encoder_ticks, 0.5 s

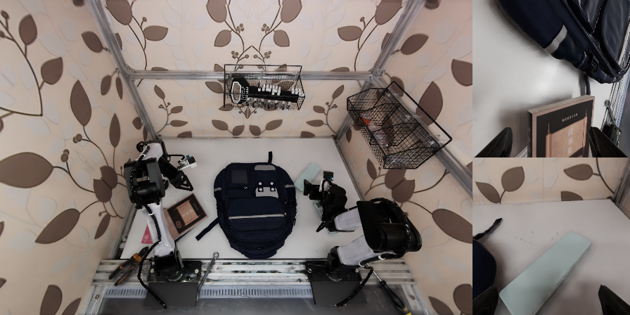R joints -2 88 12 58 -2 2, 356 -308 95, 95 1 -30, -1 -100 -5, 93. L joints 14 125 98 -91 36 73, 330 287 102, -24 -65 -72, -68 -42 60, 70. Camera -140 68 880, 64 0 -77, 0 -100 0
2030,3047,2181,2709,2028,2075,93,2206,3471,3160,1012,2454,2876,70

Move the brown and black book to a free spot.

2030,3047,2181,2709,2028,2075,93,2213,3581,3162,1018,2475,2918,69
